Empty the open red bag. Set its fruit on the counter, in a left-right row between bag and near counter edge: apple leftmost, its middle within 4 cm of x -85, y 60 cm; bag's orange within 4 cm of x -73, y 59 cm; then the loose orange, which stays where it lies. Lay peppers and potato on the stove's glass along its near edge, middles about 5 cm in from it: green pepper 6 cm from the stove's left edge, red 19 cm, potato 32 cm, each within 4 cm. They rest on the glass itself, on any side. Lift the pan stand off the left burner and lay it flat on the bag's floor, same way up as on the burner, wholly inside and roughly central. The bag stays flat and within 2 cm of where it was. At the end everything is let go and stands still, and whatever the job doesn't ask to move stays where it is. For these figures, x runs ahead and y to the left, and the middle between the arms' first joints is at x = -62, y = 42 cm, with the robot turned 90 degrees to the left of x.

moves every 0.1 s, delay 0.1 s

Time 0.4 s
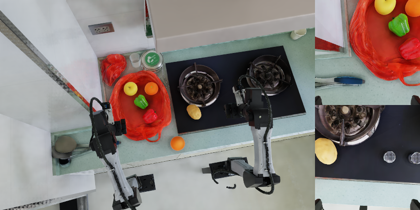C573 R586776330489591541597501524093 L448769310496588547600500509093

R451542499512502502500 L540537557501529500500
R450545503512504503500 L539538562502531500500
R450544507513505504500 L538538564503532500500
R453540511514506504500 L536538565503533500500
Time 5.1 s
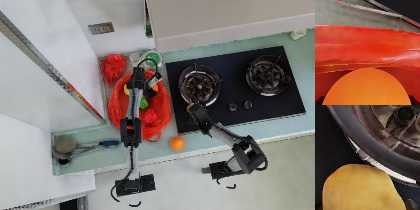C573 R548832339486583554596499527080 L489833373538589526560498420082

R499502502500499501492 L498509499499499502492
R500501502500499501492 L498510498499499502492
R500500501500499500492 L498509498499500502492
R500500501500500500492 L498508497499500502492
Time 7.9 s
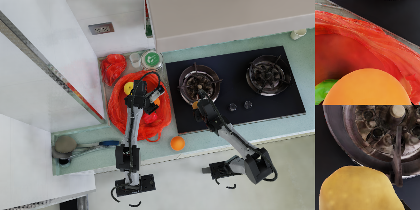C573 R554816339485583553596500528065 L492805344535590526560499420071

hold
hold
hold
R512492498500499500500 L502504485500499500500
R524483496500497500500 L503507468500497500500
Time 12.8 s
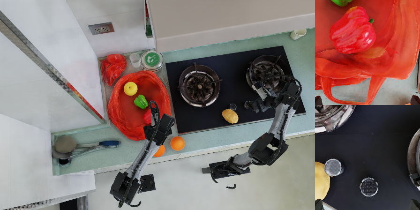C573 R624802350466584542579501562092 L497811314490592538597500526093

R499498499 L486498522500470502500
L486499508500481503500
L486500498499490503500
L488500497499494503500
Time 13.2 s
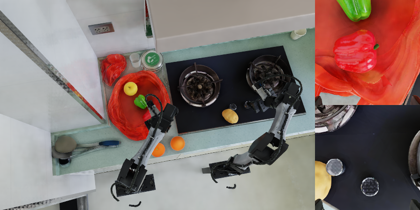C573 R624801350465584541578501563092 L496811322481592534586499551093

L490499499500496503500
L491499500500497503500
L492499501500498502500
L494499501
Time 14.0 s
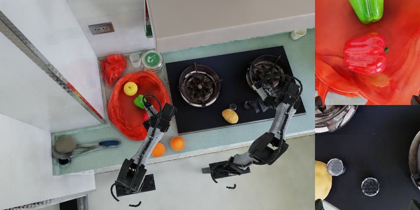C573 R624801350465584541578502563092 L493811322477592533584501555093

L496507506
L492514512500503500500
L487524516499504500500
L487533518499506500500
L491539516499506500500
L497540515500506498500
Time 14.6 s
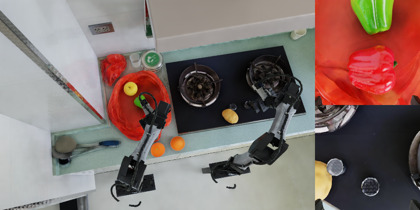C573 R624801350465584541578502563092 L487816326476591532584503555093

L502540513500505497500
L504540512501504497500
L505534510501504497500
L505528508501503496500
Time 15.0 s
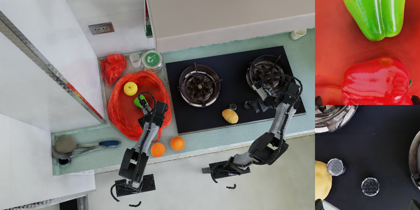C573 R624801350465584541578502563092 L485827328475592532585505552093

L505518506501503496495
L505512504501502496495
L505509501500502497494
L504509499499502497500
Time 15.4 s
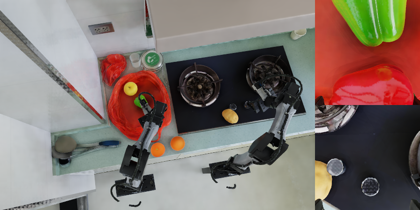C573 R624801350465584541578502563092 L485831331477591534586503552088

L504510498499502498492
L504511497498502498492
L503509497498501498492
L503506498499501499492
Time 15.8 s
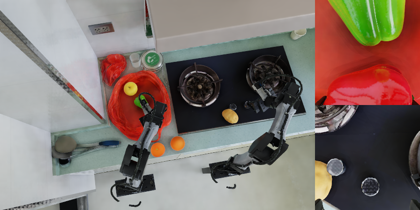C573 R624801350465584541578502563092 L485832331478591534586502551078

L502504499499501499492
L502504498499501499492
L502491498499501499492
L502478498499500499495
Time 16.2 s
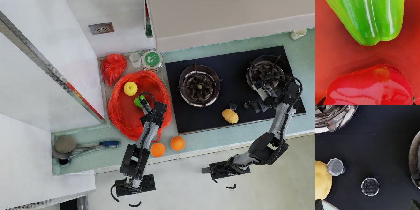C573 R624801350465584541578502563092 L486833331478591534586502550075

L501455498499500499495
L502434500500500499506
L517421501
L531420497
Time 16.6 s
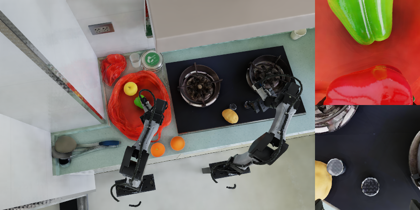C573 R624801350465584541578502563092 L487820333480592533587501550075

L550443490
L562467484498499502500
L555490483496497504500
L544498486496495505500
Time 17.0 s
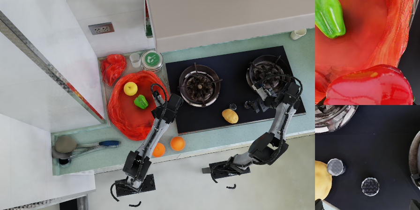C573 R624801350465584541578502563092 L506806334485592537589496546075

L520495491498493505500
L503489496501493504500
L492488497502494504500
L491489498502496504500
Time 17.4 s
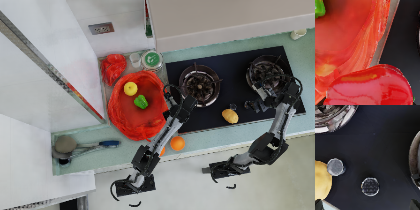C573 R624801350465584541578502563092 L517808331483593532588500547075

L493489500503497503500
L495488501503498503500
L496489501503498502500
L498491501
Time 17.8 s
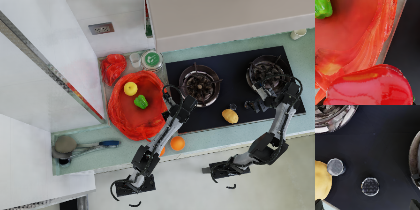C573 R624801350465584541578502563092 L515807331480592532587501550075

L498496500
L499497499
L500498500
L501498500
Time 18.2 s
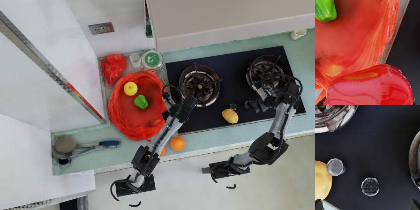C573 R624801350465584541578502563092 L514806331478592533586502551075

L501498500
L501498500
L501498500
L501498500
L501498500
L501498500
hold
L518502500500506499500
L535506499500511499500
L560513499500522499500
L576524499499531501500
L585537500497537502500
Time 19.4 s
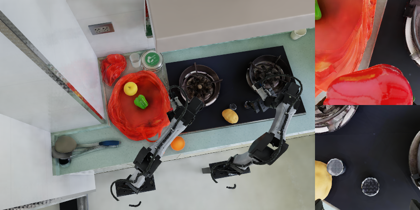C573 R624801350465584541578502563092 L525803331484591539592499540075

L588541501496540503500
L588541502497541501500
L588541501498542501500
L576545499498539501500
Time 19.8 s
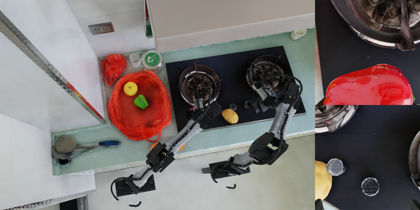C573 R624801350465584541578502563092 L551812331498591541600501503075

L566549499498535501500
L542549499497525501500
L526546500497517500500
L514537500498510499500
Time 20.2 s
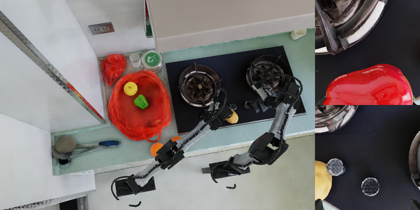C573 R624801350465584541578502563092 L568822331509592539596503472075

L509534500498507499500
L507529500498504499500
L507522501498503499500
L506518501498503499519
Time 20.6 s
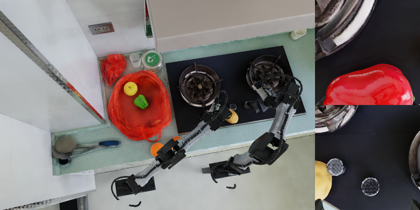C573 R624801350465584541578502563092 L570827331511591539594502467075

L505519500497502500519
L504519499497502500513
L504519499497502500500
L503518499497502500500
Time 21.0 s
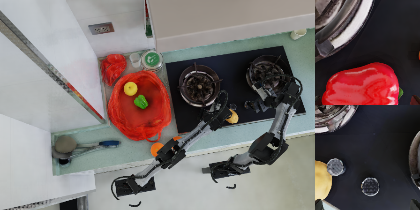C573 R624801350465584541578502563092 L571827331513591539594501466093

L501517499
L498500497
L496483495
L494459492
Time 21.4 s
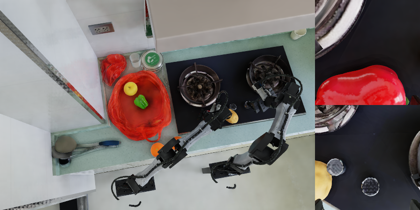C573 R624801350465584541578502563092 L572831331513592537594501465093

L494438489
L474430494501494499500
L452433497500489499500
L426451502499482501500
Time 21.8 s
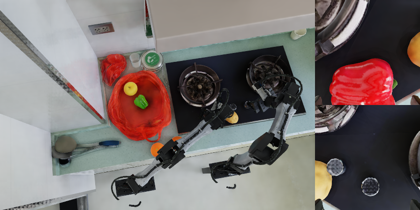C573 R624801350465584541578502563092 L570820330513592536594501465093

L412464512499477500500
L409478516499475500500
L412484518500475499500
L419484519502475498500
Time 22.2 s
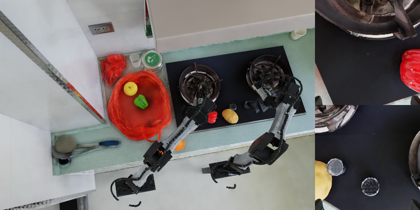C573 R624801350465584541578502563092 L543814332502594533599502486093

L421483519503475497500
L422482520504476497500
L421483520504476498500
L421485519503476498500
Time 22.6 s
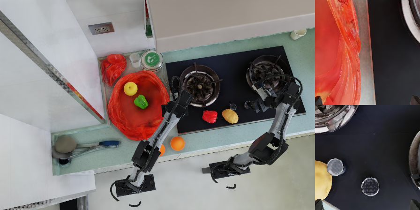C573 R624801350465584541578502563092 L512815339493595530599503515093

L421486518503476498500
L425487515502478499500
L431487513502480499500
L446486509502484499500
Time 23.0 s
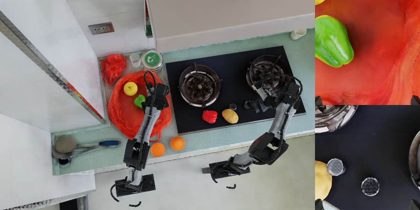C573 R624801350465584541578502563092 L489815344487595527593503537093

L457487507502487499500
L477486503502492499500
L490487501502496499500
L499488499
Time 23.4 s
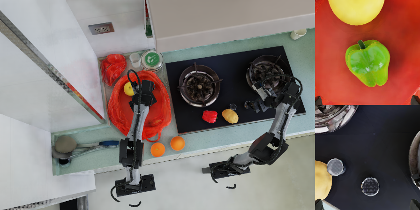C573 R624801350465584541578502563092 L475815347484595526587502549093

L501489498
L500489498
L500489498
L500490498
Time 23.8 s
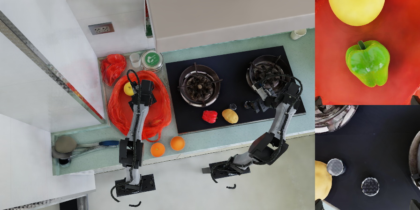C573 R624801350465584541578502563092 L475815347484595525587501549093

L500491498
L500492498
L500493499
L500493500
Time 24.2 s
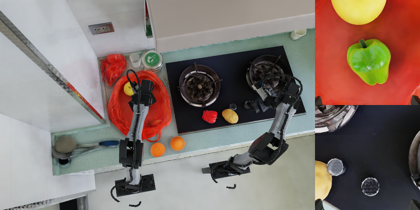C573 R624801350465584541578502563092 L475814346484596525587502550093

L500494501
L500497501
hold
hold
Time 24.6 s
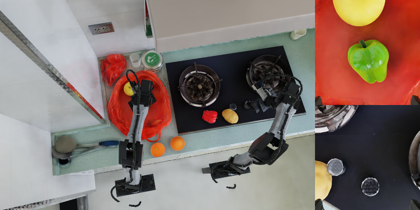C573 R624801350465584541578502563092 L475812346484595526587501550093

hold
L497509505
L495517510500502501500
L494528516500504501500
L492538519499505501500
L491551517497504501500
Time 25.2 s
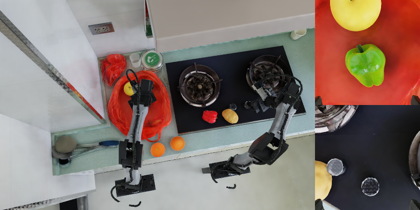C573 R624801350465584541578502563092 L475812349485594529587499549093

L493558513496504501500
L496557510496503500500
L497553509498503499500
L497545508
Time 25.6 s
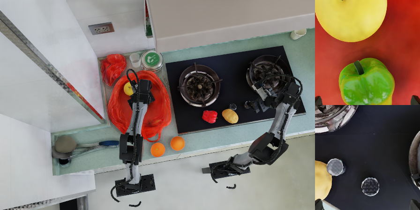C573 R624801350465584541578502563092 L473824352484595528588501547093

L497540506
L498531504498501499495
L499526502498501499495
L499523499497501500492
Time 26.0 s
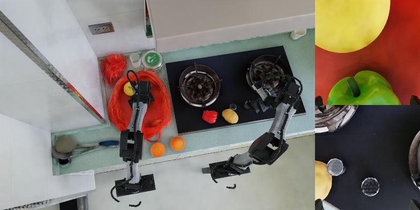C573 R624801350465584541578502563092 L472830354484594530589500546089

L499523498496501500492
L498524497496501500492
L498524496495501500492
L499521496496501500492
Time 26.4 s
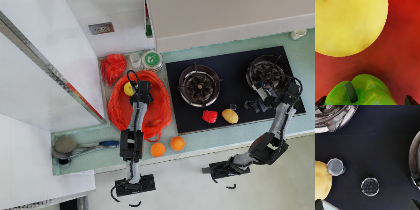C573 R624801350465584541578502563092 L472831355484594530589500546079

L499516497497501500492
L499514497497501499492
L499512497497501499492
L499495498498501499492
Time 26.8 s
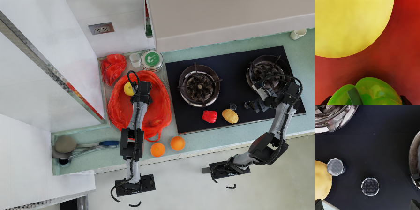C573 R624801350465584541578502563092 L472834354485595528589501546067

L500477499499500500492
L500454498499500500492
L500432500500500500492
L514420494501500500492
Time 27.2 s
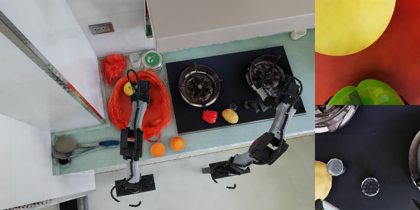C573 R624801350465584541578502563092 L472830354485595526589502545062

L527416483501500500495
L547435467500500500506
L564453458
L562470458
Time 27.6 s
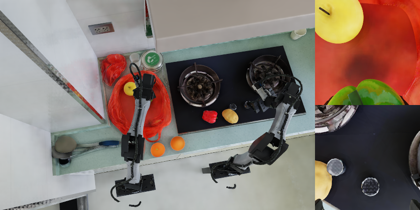C573 R624801350465584541578502563092 L481812354487595528590500543062

L551478464499496502500
L525481477501494502500
L505479489503493502500
L494480496504494502500
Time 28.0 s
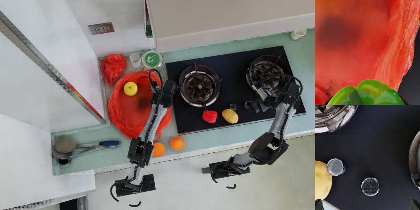C573 R624801350465584541578502563092 L500810344488596524591502541062

L494480499505495501500
L495480499505496501500
L495480499505497501500
L496481499504498501500
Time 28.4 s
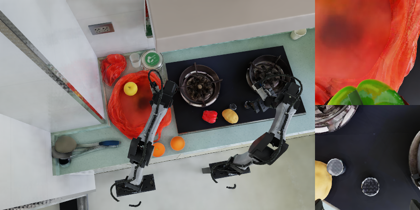C573 R624801350465584541578502563092 L499810343485596524590502544062

L498483500504499500500
L499490500
L500498499
L501503499
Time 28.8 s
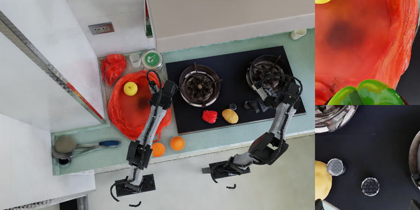C573 R624801350465584541578502563092 L498804344485595529589500546062

L501505499
L501505499
L501504499
L501504499
L500504499
L500504499
L500504499
L501504499
L500504499
L500503500
L500503500
L501502500
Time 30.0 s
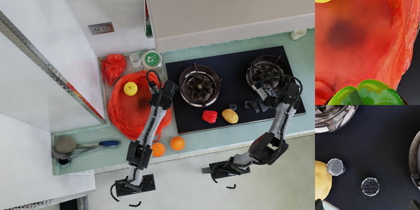C573 R624801350465584541578502563092 L498805343485595528589501546062

L501502500
L515506495499503500500
L528511489499505500500
L546518482499510500500
L558522478500514500500
L564525478502516499500
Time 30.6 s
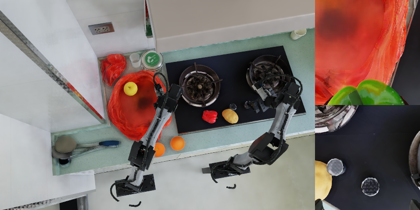C573 R624801350465584541578502563092 L507808338486595526592503538062

L566527480502516498500
L563532483503515498500
L561535485503515498500
L546538490502513498500
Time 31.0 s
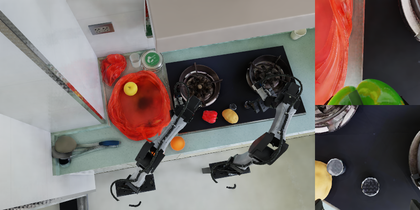C573 R624801350465584541578502563092 L530818329492596528599504517062

L535538495502511498500
L521532501503507498500
L512526506503503497500
L509517507503502497500
